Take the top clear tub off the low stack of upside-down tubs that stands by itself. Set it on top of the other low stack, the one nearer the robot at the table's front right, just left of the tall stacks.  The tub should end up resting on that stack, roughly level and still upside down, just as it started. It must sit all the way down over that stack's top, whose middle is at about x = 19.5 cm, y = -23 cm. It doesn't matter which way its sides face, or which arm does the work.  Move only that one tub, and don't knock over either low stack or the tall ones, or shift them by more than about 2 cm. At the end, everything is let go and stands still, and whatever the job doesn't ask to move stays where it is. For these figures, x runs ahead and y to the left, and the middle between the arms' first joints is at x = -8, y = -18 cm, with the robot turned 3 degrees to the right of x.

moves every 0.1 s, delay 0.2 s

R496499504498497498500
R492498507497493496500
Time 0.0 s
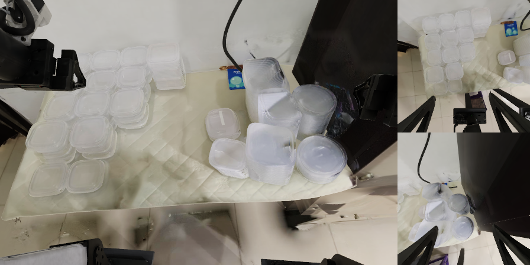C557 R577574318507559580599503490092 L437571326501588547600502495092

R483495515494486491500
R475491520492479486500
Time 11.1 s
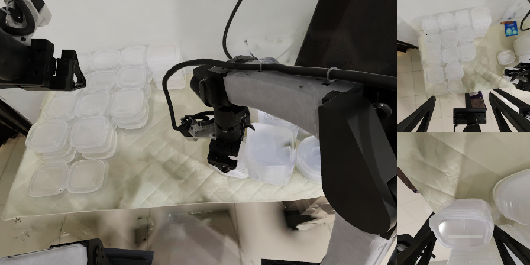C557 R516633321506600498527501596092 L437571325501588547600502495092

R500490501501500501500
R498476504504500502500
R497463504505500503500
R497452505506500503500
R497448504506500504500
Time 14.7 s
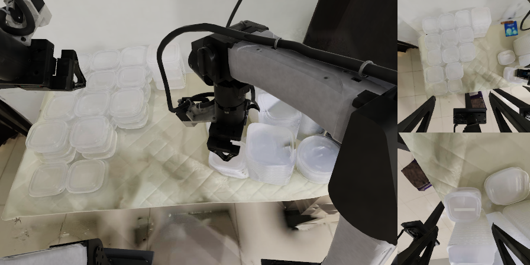C557 R516618321506600497527501596092 L437571325501588547600502495092

done
